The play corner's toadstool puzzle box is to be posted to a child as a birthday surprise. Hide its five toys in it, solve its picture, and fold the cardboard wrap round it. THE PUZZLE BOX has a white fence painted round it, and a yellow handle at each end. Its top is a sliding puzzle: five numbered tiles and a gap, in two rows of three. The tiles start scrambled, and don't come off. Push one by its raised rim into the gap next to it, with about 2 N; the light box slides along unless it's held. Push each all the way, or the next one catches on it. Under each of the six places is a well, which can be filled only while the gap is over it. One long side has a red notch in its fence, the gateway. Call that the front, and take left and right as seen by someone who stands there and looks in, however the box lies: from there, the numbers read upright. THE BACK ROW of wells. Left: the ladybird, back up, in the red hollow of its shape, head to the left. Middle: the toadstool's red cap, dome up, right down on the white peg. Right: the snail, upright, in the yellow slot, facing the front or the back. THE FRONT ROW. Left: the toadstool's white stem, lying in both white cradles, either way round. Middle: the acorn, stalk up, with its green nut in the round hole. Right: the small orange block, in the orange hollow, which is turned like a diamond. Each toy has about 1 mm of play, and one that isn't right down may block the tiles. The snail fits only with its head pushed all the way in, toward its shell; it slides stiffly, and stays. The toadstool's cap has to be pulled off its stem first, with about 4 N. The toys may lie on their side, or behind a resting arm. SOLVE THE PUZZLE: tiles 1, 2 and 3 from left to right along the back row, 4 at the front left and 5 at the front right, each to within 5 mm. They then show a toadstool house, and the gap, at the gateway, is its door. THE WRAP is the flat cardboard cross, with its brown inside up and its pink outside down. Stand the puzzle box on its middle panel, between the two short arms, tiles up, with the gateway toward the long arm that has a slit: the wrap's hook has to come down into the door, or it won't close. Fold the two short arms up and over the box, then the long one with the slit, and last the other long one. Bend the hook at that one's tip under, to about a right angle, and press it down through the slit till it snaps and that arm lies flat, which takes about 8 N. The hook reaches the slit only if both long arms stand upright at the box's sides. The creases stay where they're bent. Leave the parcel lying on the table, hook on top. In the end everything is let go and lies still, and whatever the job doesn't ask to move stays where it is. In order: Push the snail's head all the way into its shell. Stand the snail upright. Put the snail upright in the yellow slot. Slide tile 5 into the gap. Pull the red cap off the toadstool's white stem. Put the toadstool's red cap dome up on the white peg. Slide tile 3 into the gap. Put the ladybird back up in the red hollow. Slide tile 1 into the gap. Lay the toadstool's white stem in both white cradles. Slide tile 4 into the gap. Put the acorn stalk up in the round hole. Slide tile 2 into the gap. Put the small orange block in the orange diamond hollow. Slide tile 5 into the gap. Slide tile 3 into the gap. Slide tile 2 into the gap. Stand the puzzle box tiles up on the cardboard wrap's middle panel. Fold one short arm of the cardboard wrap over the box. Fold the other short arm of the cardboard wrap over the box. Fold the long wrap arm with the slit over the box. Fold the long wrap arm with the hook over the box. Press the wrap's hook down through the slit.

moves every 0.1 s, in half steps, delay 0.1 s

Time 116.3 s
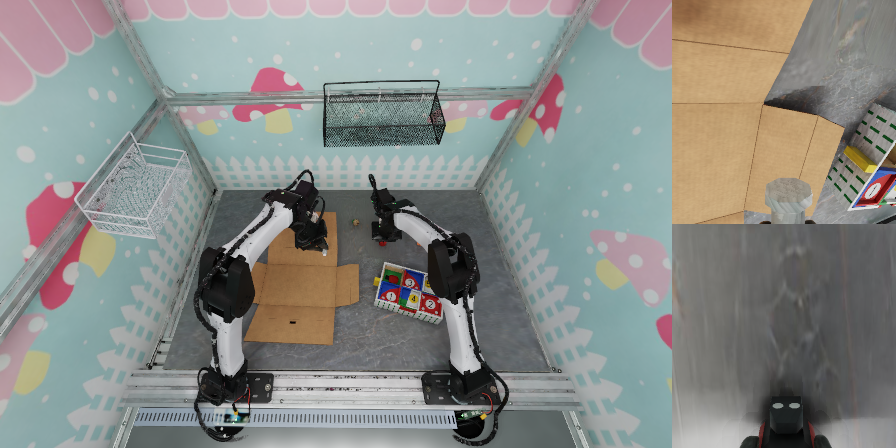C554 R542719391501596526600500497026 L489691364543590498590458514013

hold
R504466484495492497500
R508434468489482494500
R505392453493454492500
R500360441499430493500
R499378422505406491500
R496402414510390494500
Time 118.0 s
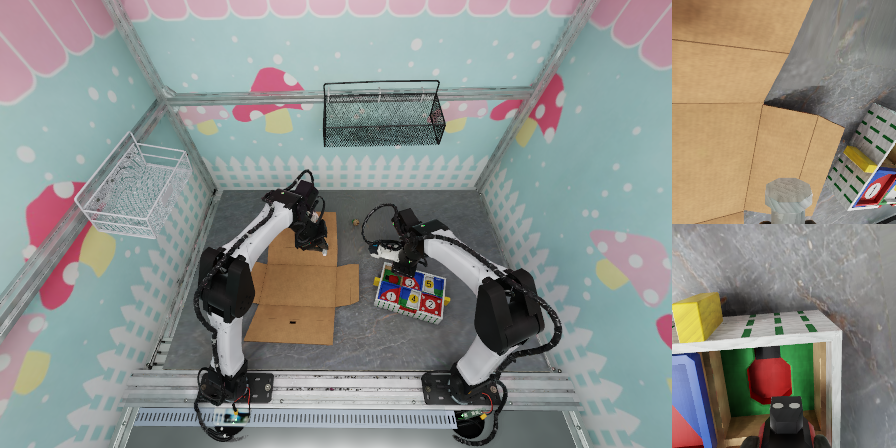C554 R547704352488598513535492593026 L489691364543590498590458514013

R490490493504494505500
R491490491503496504500
R491490491504496505500
R491490491503496504500
R491490491503496504500
R491490491503496504500
R492490489503496504500
R492490489503496504500
R492490489503496504500
R492490489
R491490491
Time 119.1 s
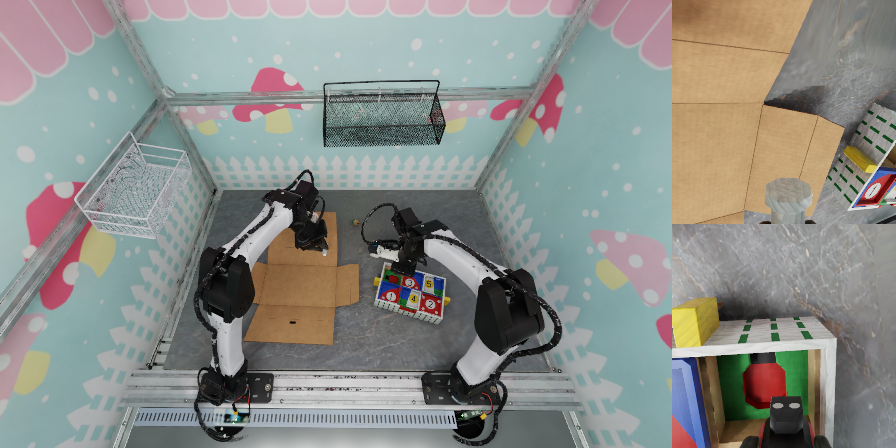C554 R547704353487598514533491594026 L489691364543590498590458514013

R494490490
R495494493
R497498494
R498500495
R498500495
R498500495
R498500495
R498500495
R498498495
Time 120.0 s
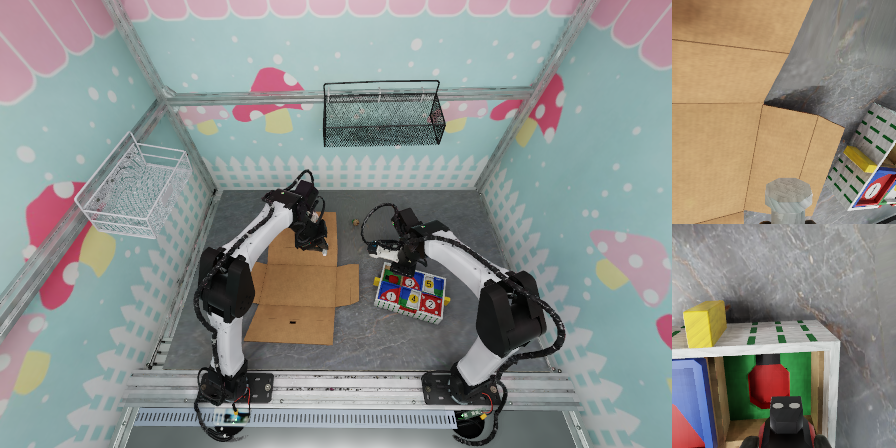C554 R546703352486598514532491594026 L489691364543590498590458514013

R497496496
R498496499
R497516505505500498500
R497532510509500496500
R496538512510502494500
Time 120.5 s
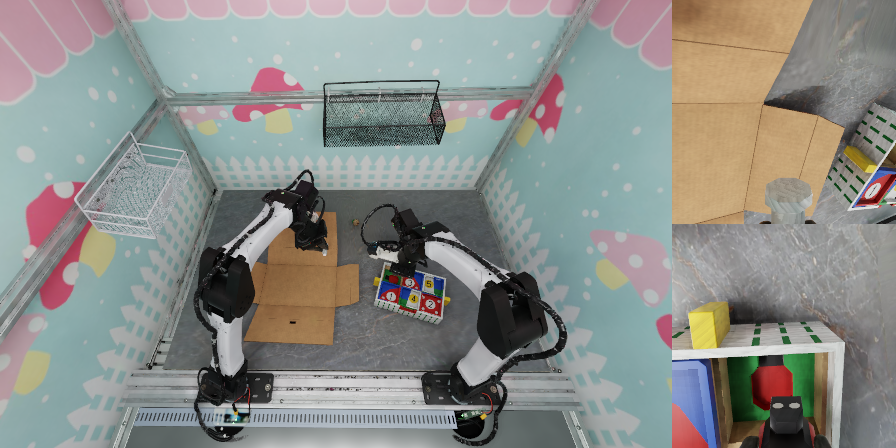C554 R545705351486598515531490595026 L489691364543590498590458514013

R498532512511502492500
R501526514508502493500
R503524511506504492500
R507522508504504493500
R507524504502504492500
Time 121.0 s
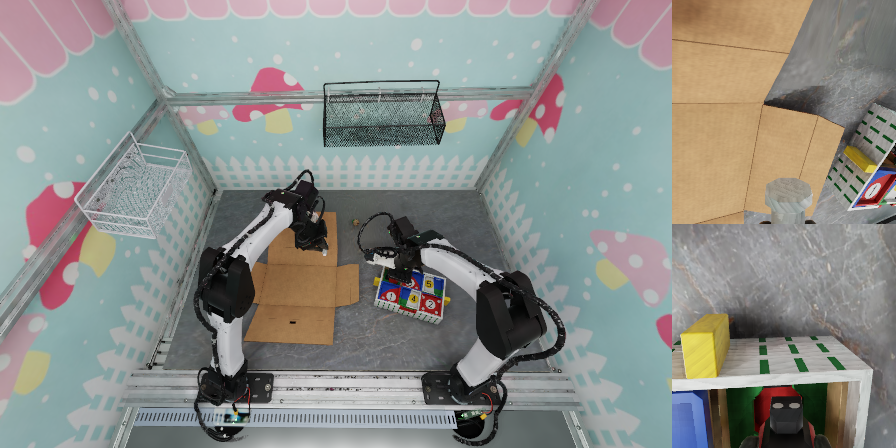C554 R544709351487598518529486595026 L489691364543590498590458514013

R508526502500504491500
R508522502499504493500
R506522501499504493500
R507522499498504492500
R507522499498504492500
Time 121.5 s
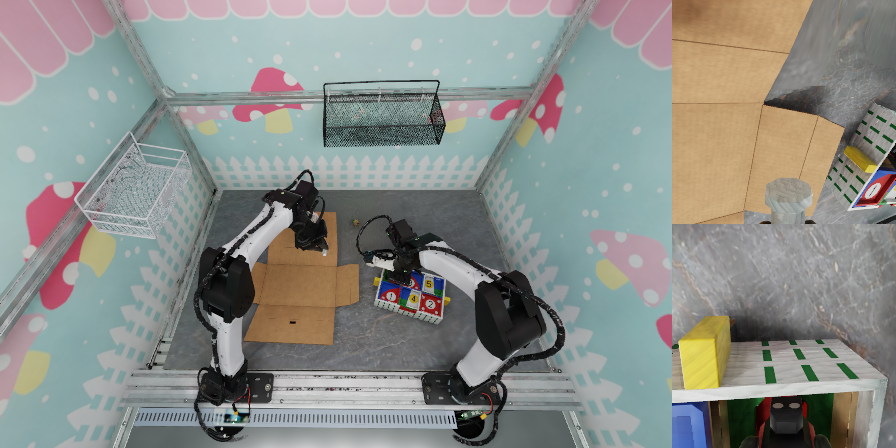C554 R544711351488598518528486595026 L489691364543590498590458514013

R508518502497506494500
R510518503498506495500
R510518503498506495500
R510518503497506494500
R510516503497506494500
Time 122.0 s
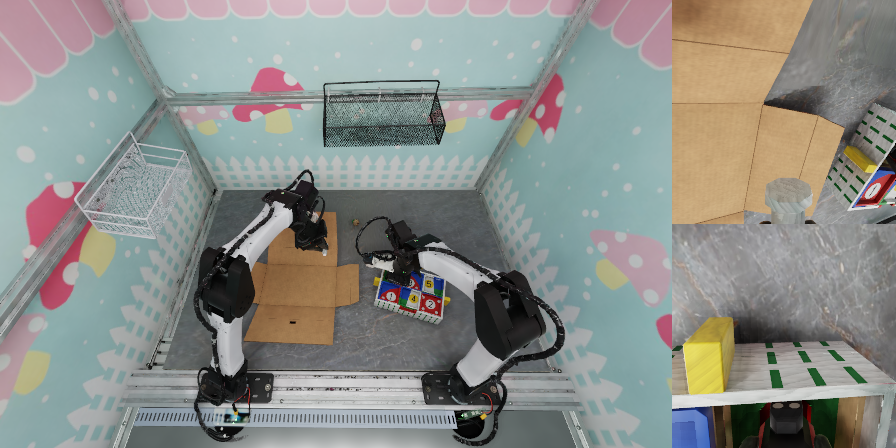C554 R544711350488598518528485595026 L489691364543590498590458514013

R510516503498506495500
R510516503498506495500
R510516503498506495500
R510514503497506494500
R509514505498506495500
R507514504498504495500
R507512504498504495500
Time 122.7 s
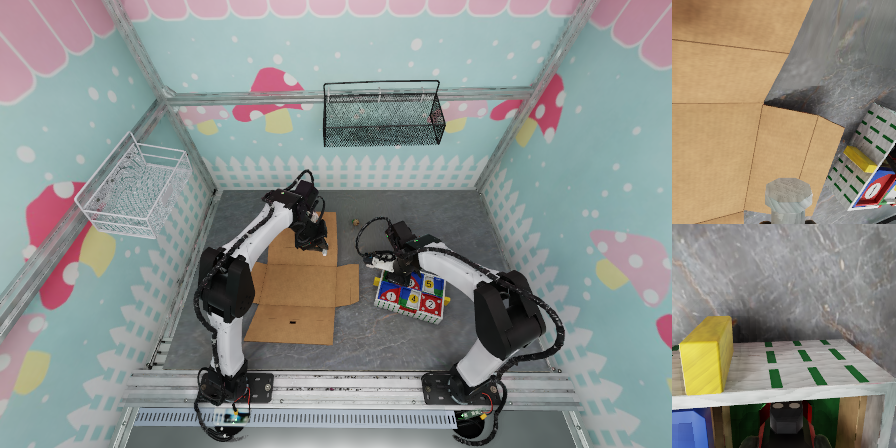C554 R544712350489598519529485595026 L489691364543590498590458514013

R508512502498504495500
R508512502497504496500
R506512501497504496500
R506512501497502496500
R506514501496502495500
R506512501497502496500
R506512501497502496500
R506512501497502496500
R506512501497502496500
R506512501497502496500
R506512501
R504510502
R500504500
R496502500499502497500
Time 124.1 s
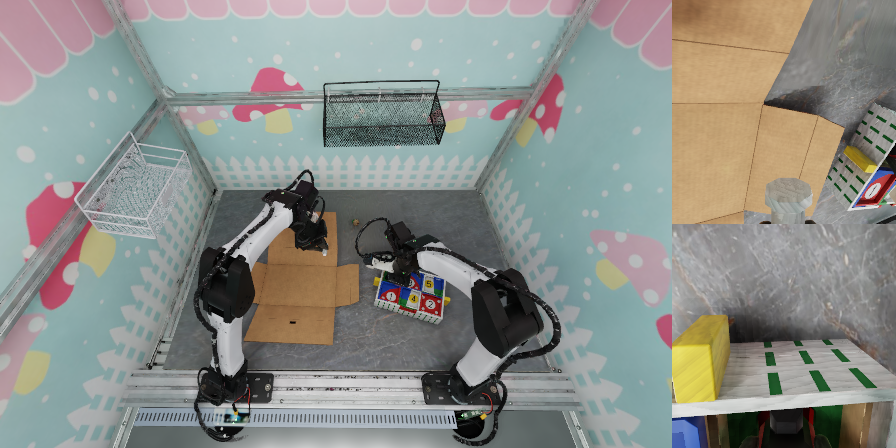C554 R545713350490598518529486595026 L489691364543590498590458514013

R494502499
R492502498
R490500497
R490500497
R488500496498500504500
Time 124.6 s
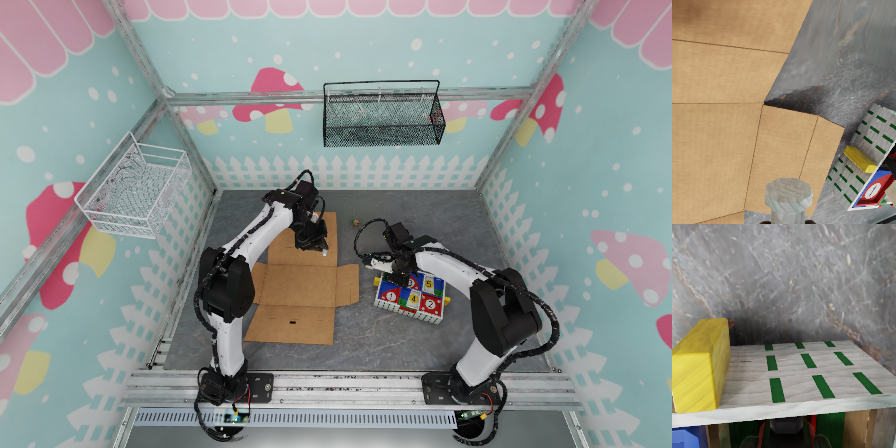C554 R544714350492598518530485594026 L489691364543590498590458514013

R489502494496498507500
R489504494493498512500
R489506494491496518500
R492508494486496522500
R497510494483496523500
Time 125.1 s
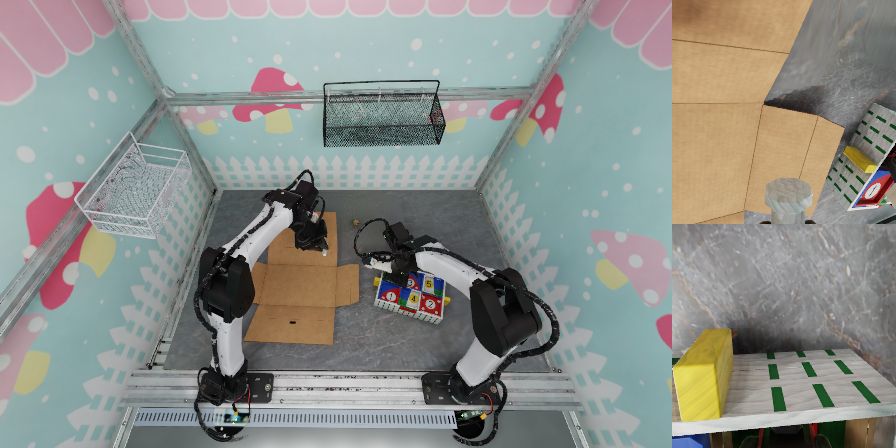C554 R543714350487598517531488594026 L489691364543590498590458514013

R498510495484496521500
R498508495487494520500
R499502497490496515500
R501502498492498511500
R501502498494498506500
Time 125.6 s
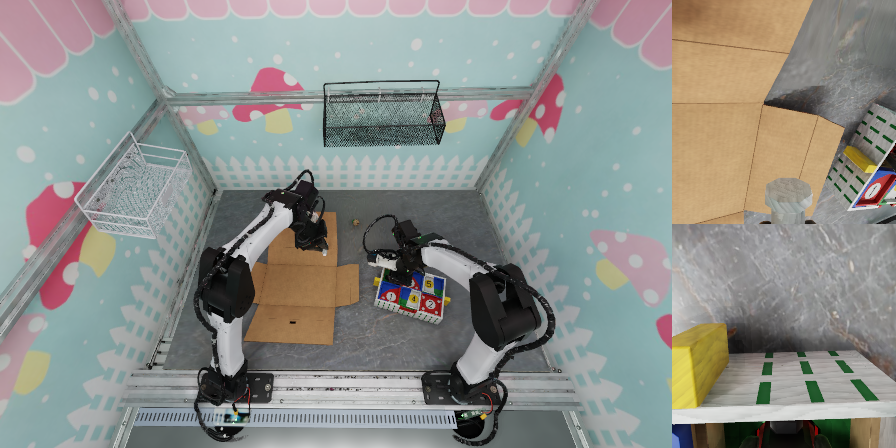C554 R544716351478597511532497595026 L489691364543590498590458514013

R501498498495498504500
hold
hold
hold
hold
hold
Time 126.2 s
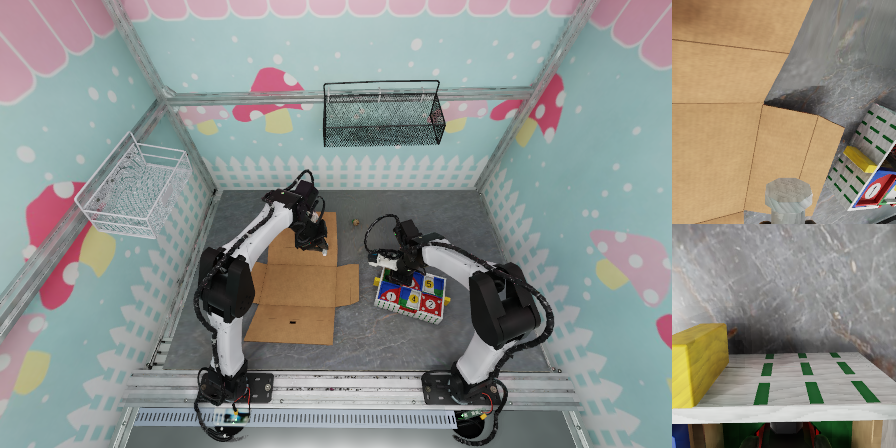C554 R544716351476597510531498595026 L489691364543590498590458514013

hold
hold
hold
R498498499500500500514
R500500500500500500505
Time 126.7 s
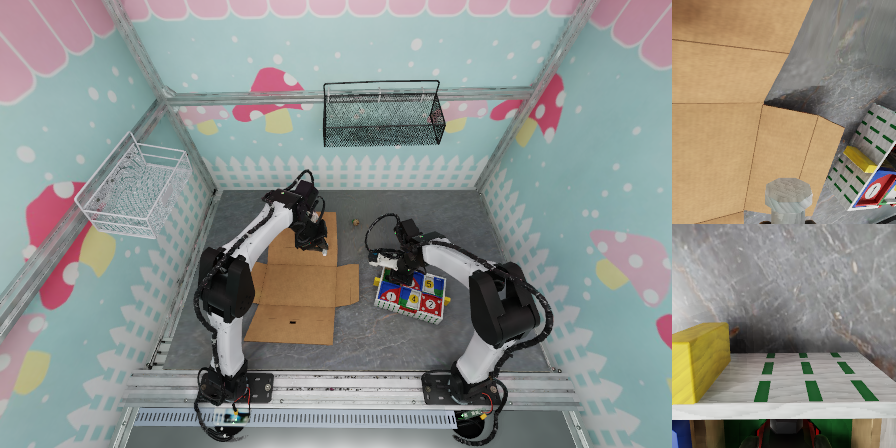C554 R545716350476597508531500595029 L489691364543590498590458514013

R499500502
R498498504
R495498504
R495498504
R495498504
R497500501
R499500497500500500500
R500482491496500498500
R503464486
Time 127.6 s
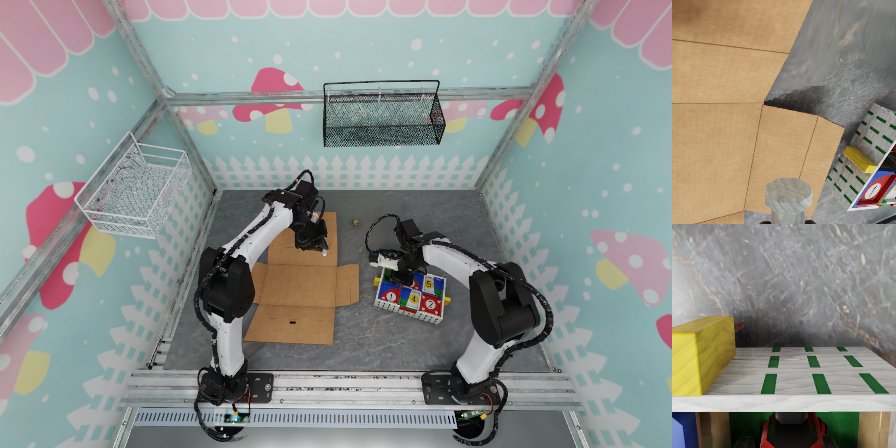C554 R545716350476597507531501595031 L489691364543590498590458514013

R506438485495498497500
R511422483
R514402494504500500500
R519394503511500501500
R515422501509500500500
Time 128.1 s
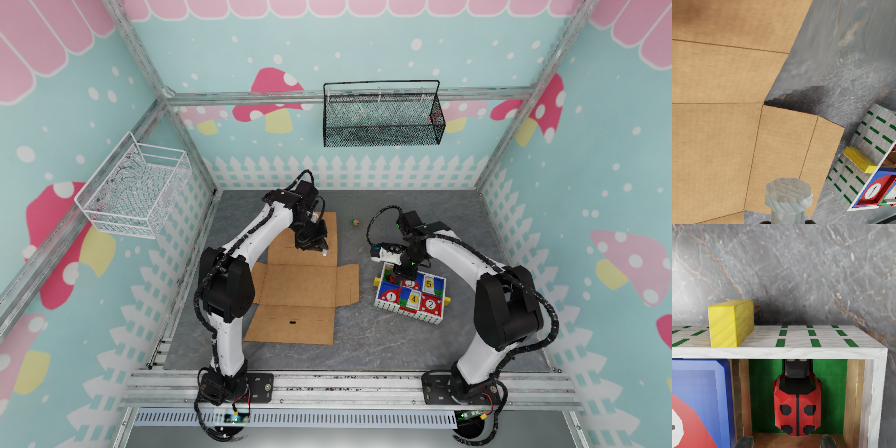C554 R547703350477597505531502595031 L489691364543590498590458514013

R509454496507500499500
R506484489
R503492490
R503490495
R502490496
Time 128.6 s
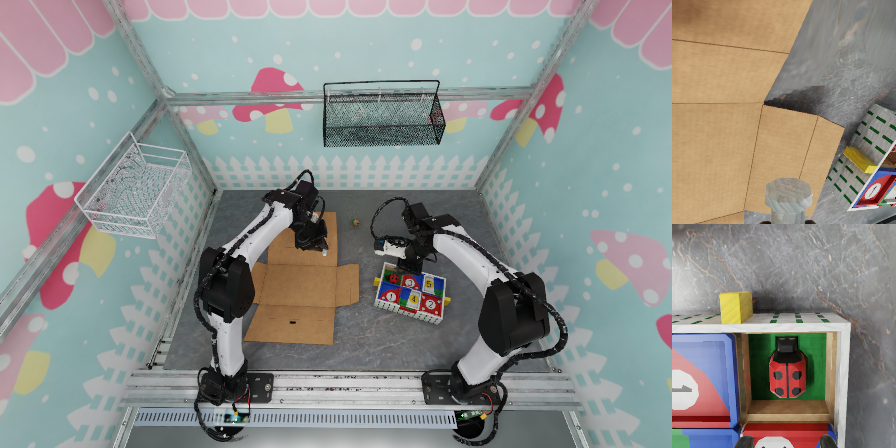C554 R547699350477597506531501595031 L489691364543590498590458514013

R502490496
R502490496
R501490498
R501490498
R501490498
R501490498
R502490496
R501492498
R504496497
R504502497
R504504497
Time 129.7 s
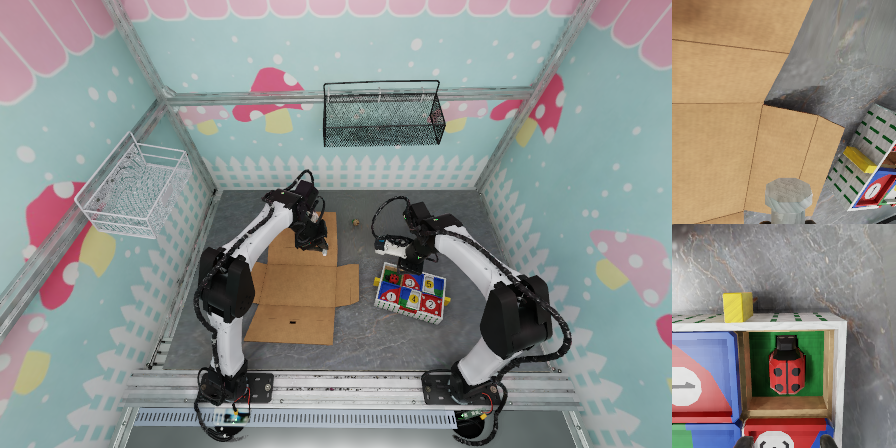C554 R547697350476597508531500595031 L489691364543590498590458514013

R502504496
R502504496
R502504496
R504504497
R504504497
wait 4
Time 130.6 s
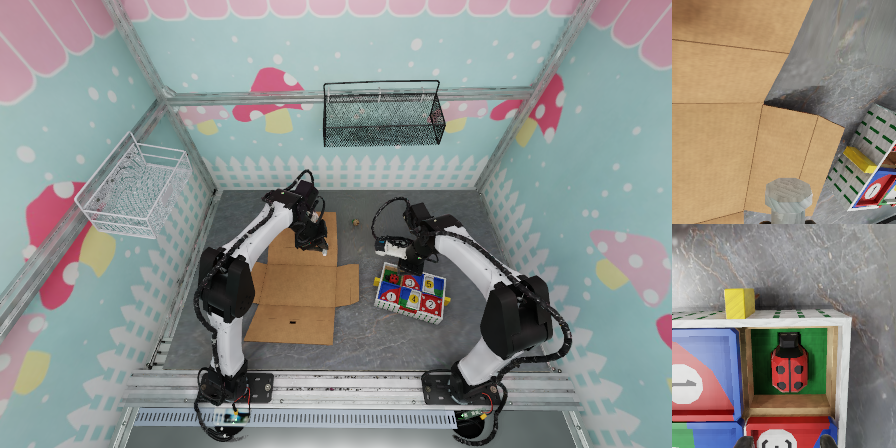C554 R548698349477597507531500595031 L489691364543590498590458514013

hold
hold
hold
hold
hold
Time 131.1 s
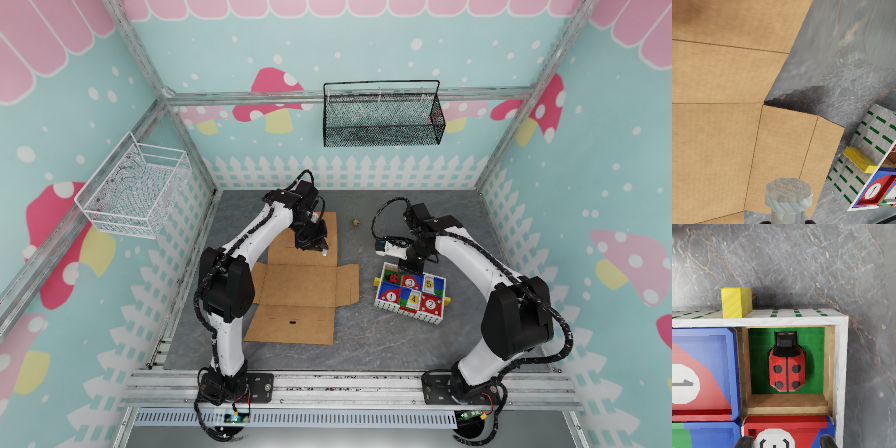C554 R548697349477597508531499595031 L489691364543590498590458514013

hold
R482512479500502496495
R466526457500506491495
R459530449501508489490
R466544462501506494490
R479558480502506496490
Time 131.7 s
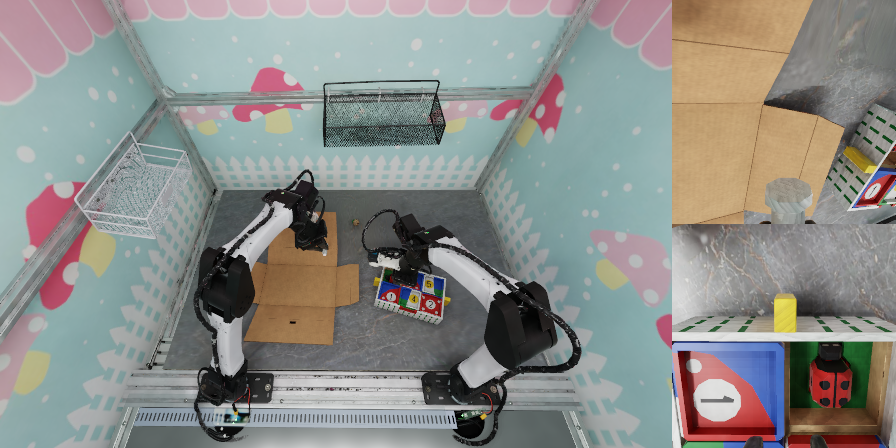C554 R542702341482598507529498596018 L489691364543590498590458514013

R491554491499504497491
R496540495499504497492
R495522504499502497494
R501522503495502497495
R505524498491502495500
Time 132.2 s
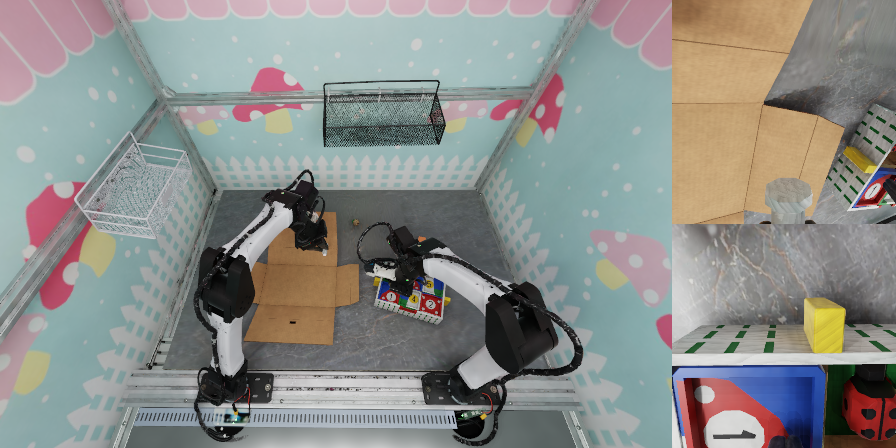C554 R542708339483598508530498595000 L489691364543590498590458514013

R507528495490502493500
R511534492489502492500
R516538491488502489500
R521540495489502487500
R522542501492502485500
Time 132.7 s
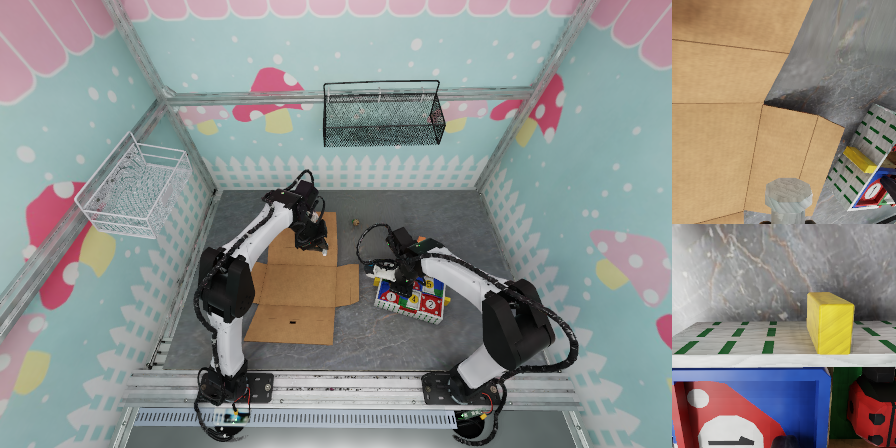C554 R543710338485599506530499595000 L489691364543590498590458514013

R531546530494502486500
R540548557495502484500
R539548555495500484500
R537548549492500485500
R534550538489500487500
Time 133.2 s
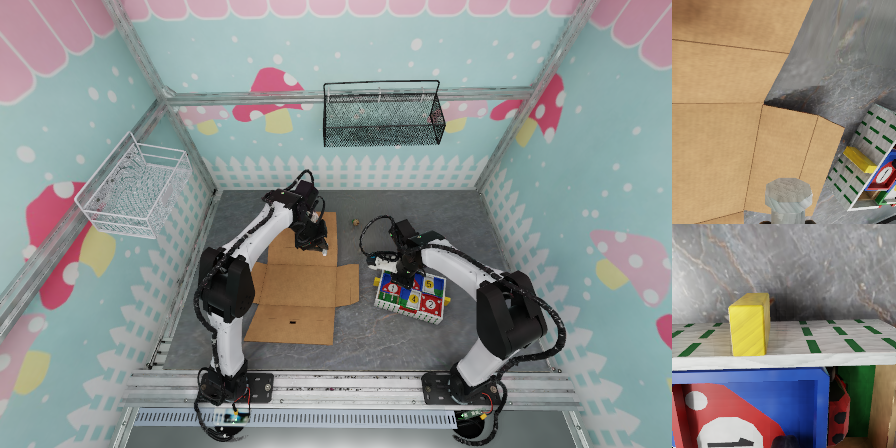C554 R546710347486599509531496595000 L489691364543590498590458514013

R531550539488500489500
R530552537488502489500
R528552528490502490500
R524552527490502490500
R523550526494502490500
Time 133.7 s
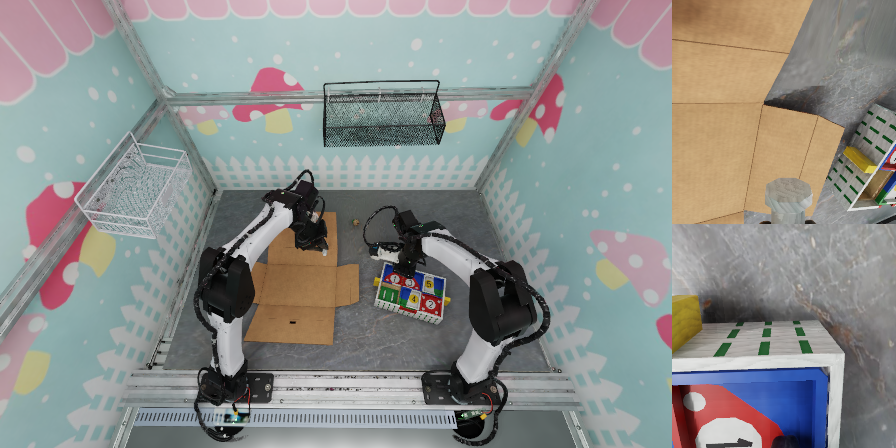C554 R548710354486599508531497595000 L489691364543590498590458514013

R523548533499504488500
R523550526498504490500
R521550520497504489500
R512540504491502495500
R501532489487500500500
R495514493489498503500
R490498497494498506500
R490480497493498505500
R491464495493500505500
R489444469497500510500
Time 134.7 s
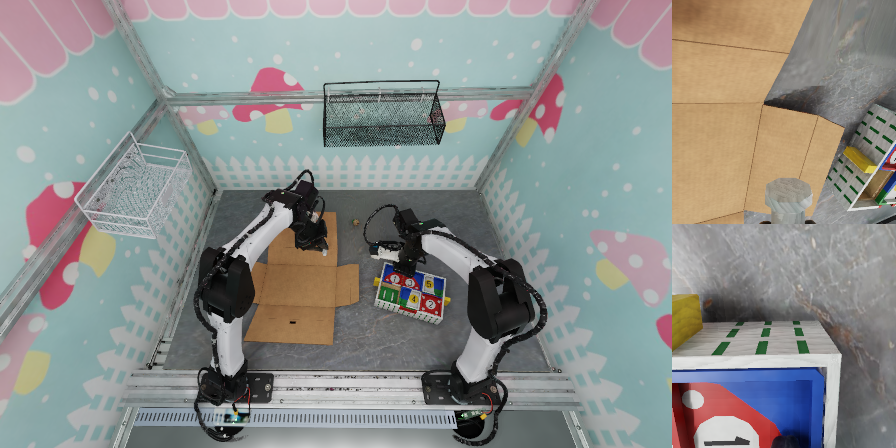C554 R548709354486599506531498595000 L489691364543590498590458514013

R484436441499500515500
R485434422500500516500
R487440418499500515500
R487468443494500511500
R489492465492500507500
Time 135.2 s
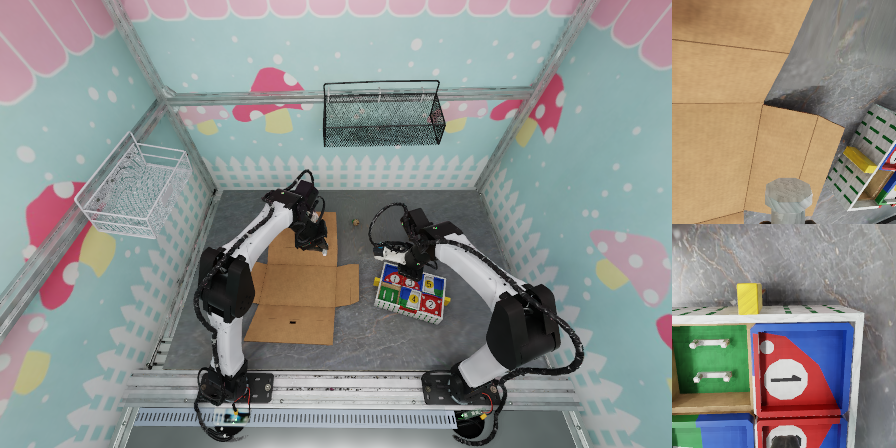C554 R547695345479597513530494595000 L489691364543590498590458514013

R492508482489502503500
R492510485489502503500
R490506488491502504500
R490506488491502504500
R490506488491502504500
R490506488491502504500
R492506489491502504500
R492506489491500504500
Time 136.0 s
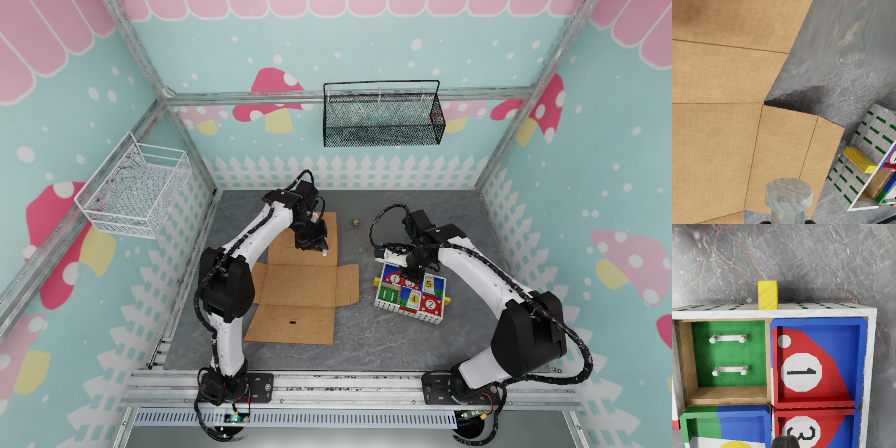C554 R547696343479597511531496595000 L489691364543590498590458514013

R494506490492500502500
R493506492495500502500
R495506493495500502500
R494506494495500502500
R494506494495500502500
R494506494495500502500
R494506494495500502500
R496506495495500502500
R496506495495500502500
R496506495
R496506495
R496506495
R497506496
R499506497
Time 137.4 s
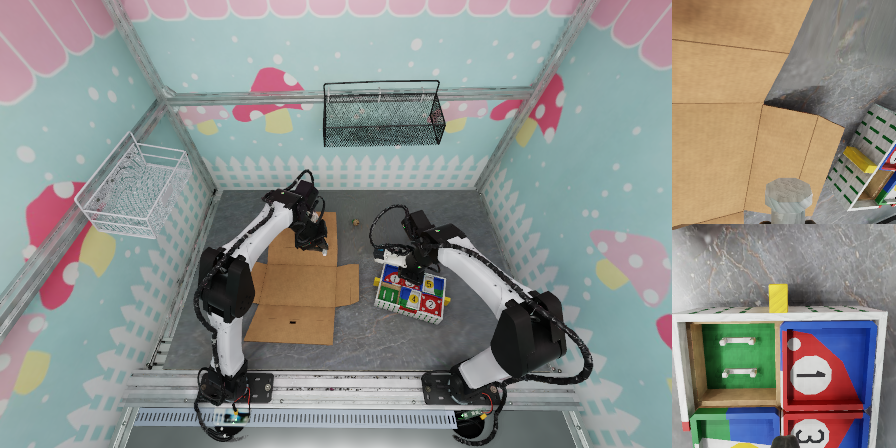C554 R546696342477597509530498595000 L489691364543590498590458514013

R498504499
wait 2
R539502512499496502500 L522504489513532505500
R579504522499490502500 L542508477526562507500
R615502534501492503500 L568512462535588507500
R630500540502494501500 L580514457539600507500
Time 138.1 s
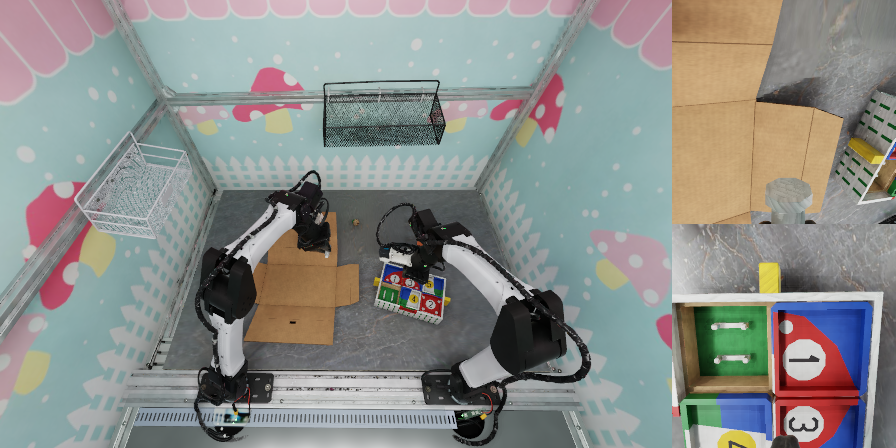C554 R556697345476597508532500595000 L495692361541591496591459491013

R627496543504492502500 L582518457541602508500
R624490548505492503500 L580520461541604508500
R611488548505496503500 L579522463541604508500
R596490542505500503500 L578522465539604507500
R555490525 L575522461538604509500
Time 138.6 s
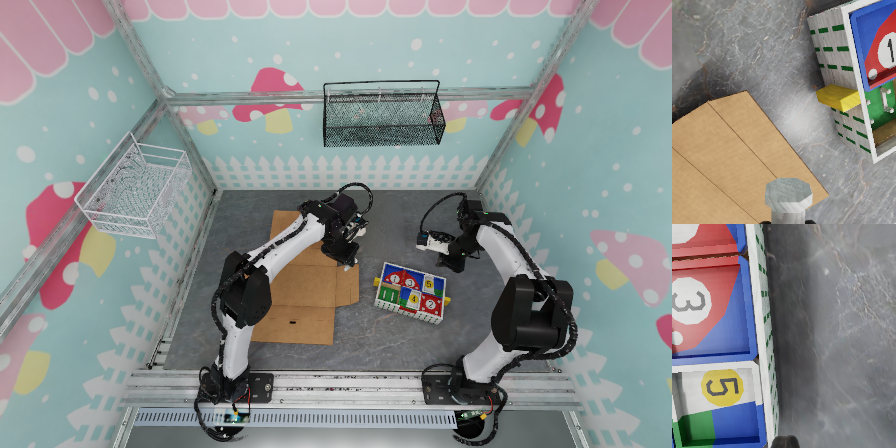C554 R582697354476596510538500593000 L513694350535593493565470430013

R524492510504494502500 L574522460536604508500
R504490502502494501500 L574520458535606507500
R501490503 L573520457535606507500
R501492503 L577526462536604505500
R502490505 L580532461537602504500
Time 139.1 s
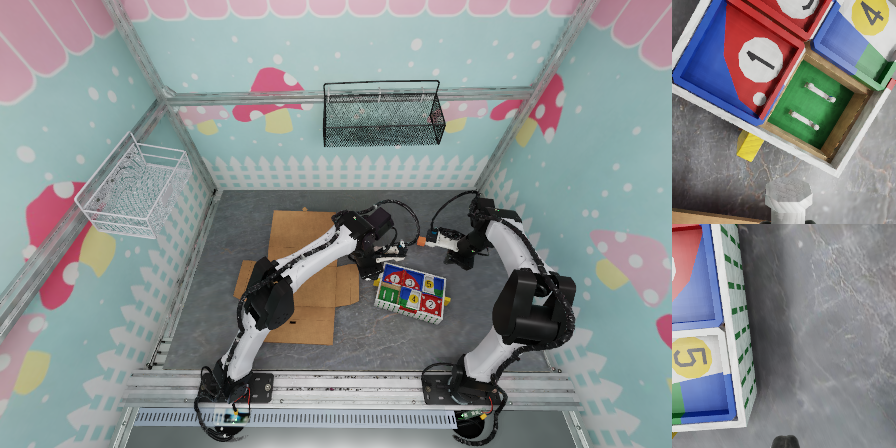C554 R585697355475596510538500593000 L531696340529595492508489401013

R502490505 L570548467528582503500
R502490505 L557562469520562504500
R502492505 L530550486512538504500
R502492505 L517532502508520502500
R502494505 L509514514507510499500
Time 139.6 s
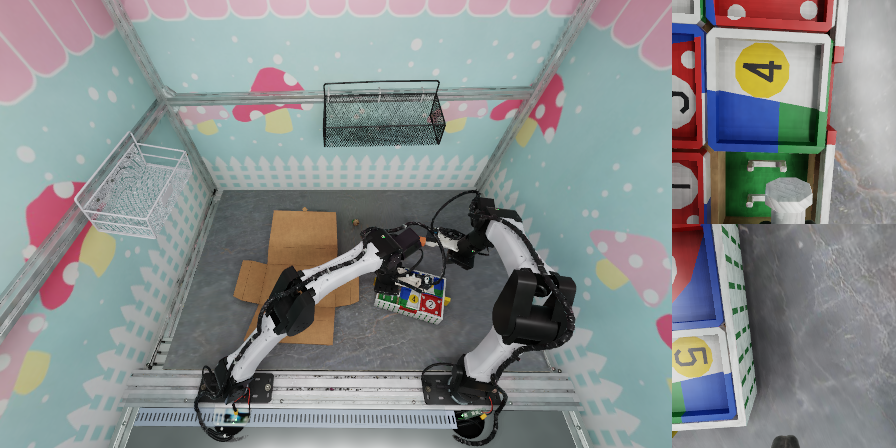C554 R585697355475596511537499593000 L541704332524596491470498405013

R501496503 L508506515507506499500
R501494503 L509506514505504498500
R501494503 L507506513505502498500
R501496503 L505510512
R503496504 L505512512
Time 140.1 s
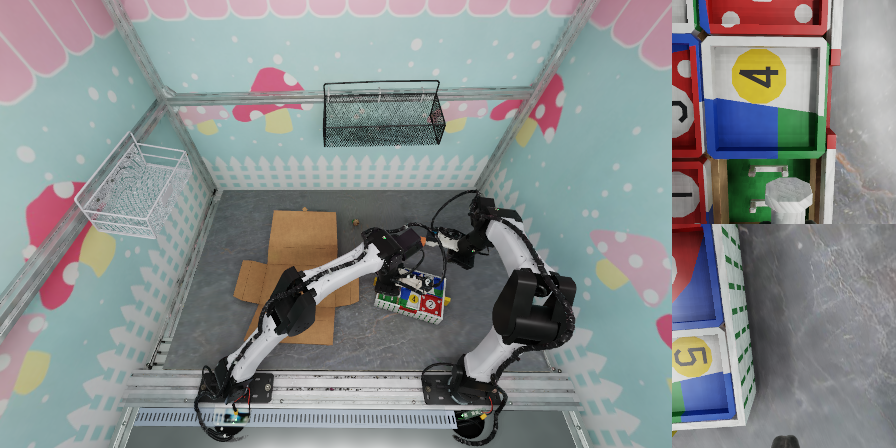C554 R585697355475596510537500593000 L542703332525596492468500405013

R503496504 L503512511
R503496504 L504512509
R503494504 L502512510
R503494504 L502512510
R501496503 L502512508
L502512508
L502512510
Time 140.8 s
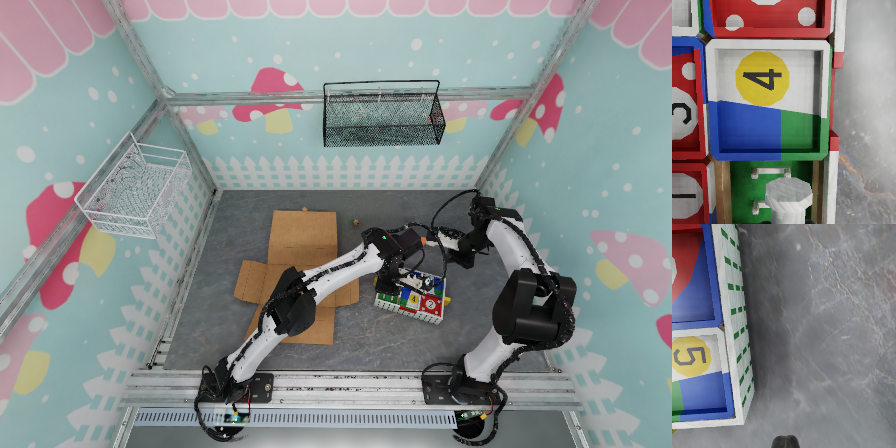C554 R585696356475596511536499593000 L542703333526596492468500405013

L502512510
L502512508
L502512508
L502512510
L502512510
L502512508
L502512508
L502512508
L502512510
L502512510
L503528515504502500500
L505542521505500498500
L503544520
L497540519
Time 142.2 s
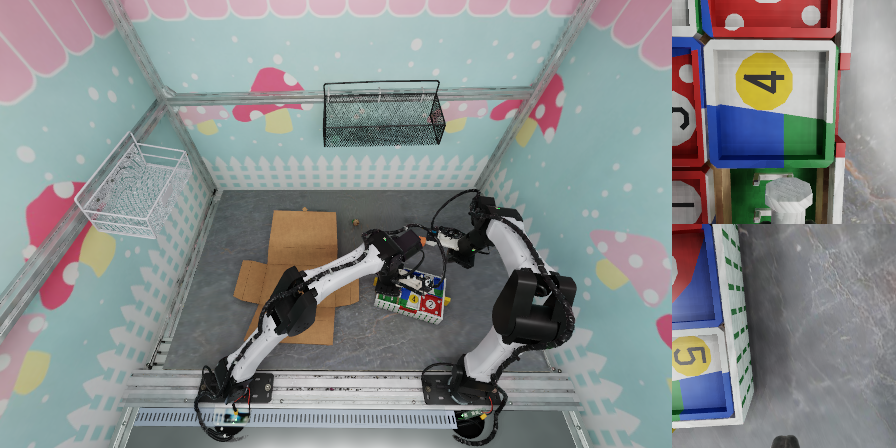C554 R585696356475596511536499593000 L542707333525596492468500405013

L497530519504500500500
L498522517
L498514517
L497518514
L493520512
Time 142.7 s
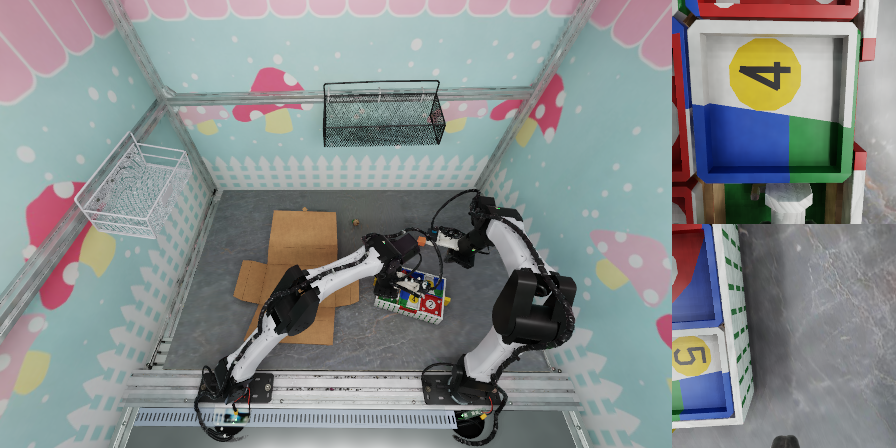C554 R585696356475596511536499593000 L542710334525596492468500405013

L491522513504498502500
L493522512
L493526512
L493528512
L493532512
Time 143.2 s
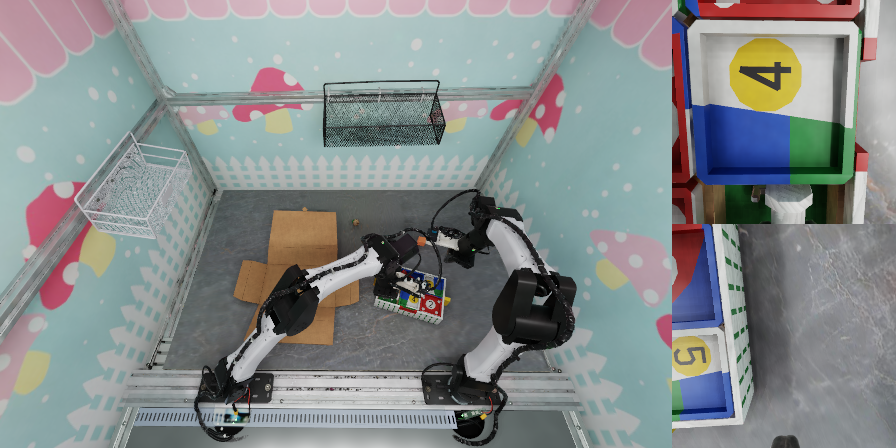C554 R585696356475596511536499593000 L542710334526596492468501405013

L492536511
L492538511
L492538511502500505500
L492538511501500507500
L492538511501500507500
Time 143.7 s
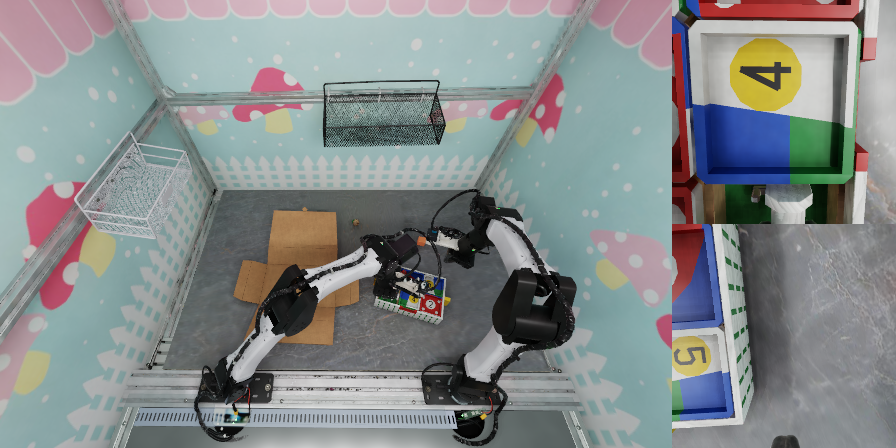C554 R585696356475596511536499593000 L542711334527596493468502405013

L492538511501498507500
L492538511501498507500
L492538511501498507500
L492538511501500507500
L492538511501500507500
L492538511501498507500
L492538511501498507500
L492538511501498507500
L492538511501498507500
L492538511501500507500
L488530510501500507500
L486522509500498509500
L486518509500498509500
L488512510500498509500
L490510510501498507500
L492506511501498507500
L492506511502498505500
L490508510502498505500
L492508511
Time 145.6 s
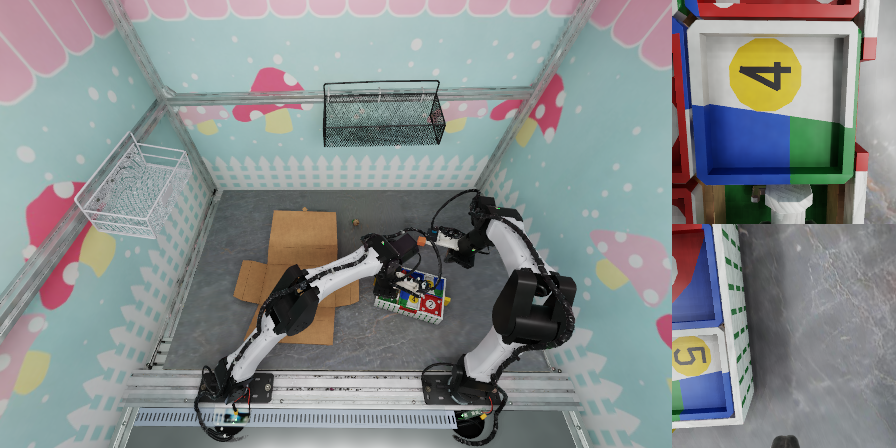C554 R585696356475596511536499593000 L542710334526596492468501405013

L492508511
L490508510
L492506511
L490508510
L490508510
L490508510
L492508511
L490508510
L492506511
L490508510
L493508510
L493506510
L493508510
L491508509
L493506510
L493506510
L493508510
L493506510
L493506510
L491508509
L493506510
L493506510
L492512511
L493514512
L493518512
L491520513
L491520513
L491520513
L492520511
L492520511
L495508504
L503494499
L504490497
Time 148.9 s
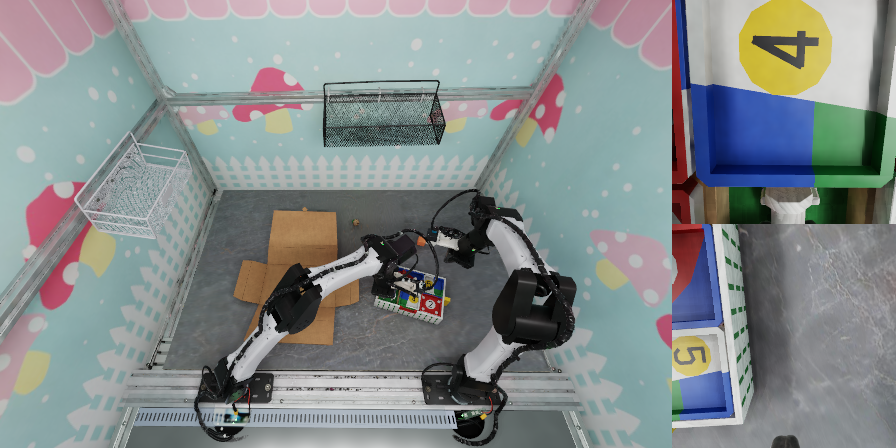C554 R585696356475596511536499593000 L540714336523597493470500405013

L504490497
L504490497
L504490497
L504490497
L504490497
L504490497
L504490497
L504490497
L504490497
L504490497
L504490497
L504490497
L504490497
L504490497
L504490497
L504490497
L504490497
L504490497
L504490497
L504490497
L504490497
L504490497
L501490498
L501490498
L501490498
L501492498
L503490499
L503490499
L501490498
L502490501
L500492500
L501492498
L501492498
L501492498
L503492499
L503492499
L501492498
L501492498
L501492498
L501492498
L501492498
L501492498
L501492498
L501492498
L500492500
L502494501
L504498502
L504502502
L504504502
L502508501
L500512500
L500512500
L500510500
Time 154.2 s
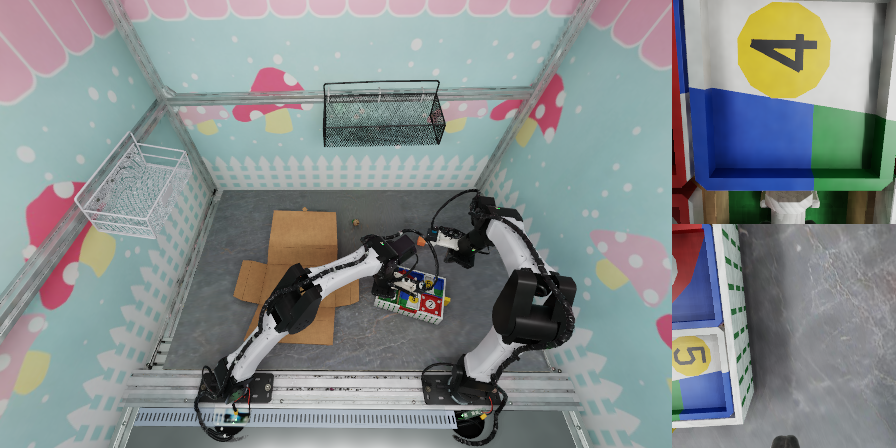C554 R585696356475596511536499593000 L540715335523597493469500405013

L502504501
L502504501
L502504501
L501504503
L501504503
hold
L502504501
L502504501
L500504500
hold
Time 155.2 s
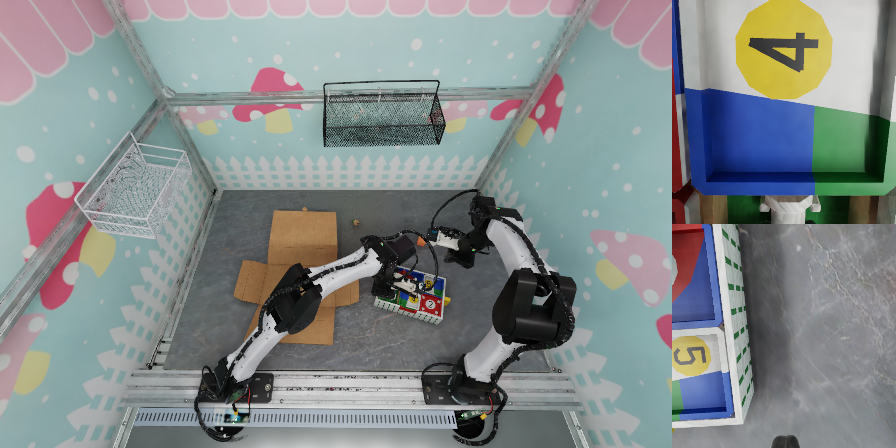C554 R585696356475596511536499593000 L540715336524597493469501405013

hold
hold
hold
hold
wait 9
L500502500500500500514
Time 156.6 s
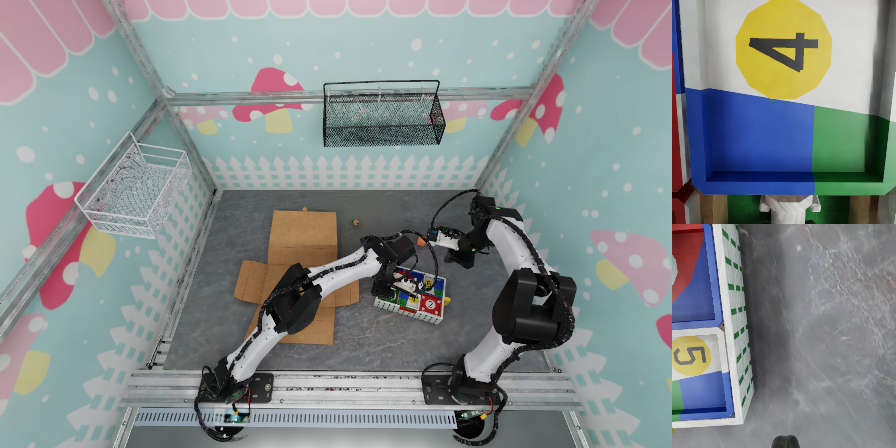C554 R585696356475596511536499593000 L540715336524597493469501405013

L500504500500500500507
hold
hold
hold
hold
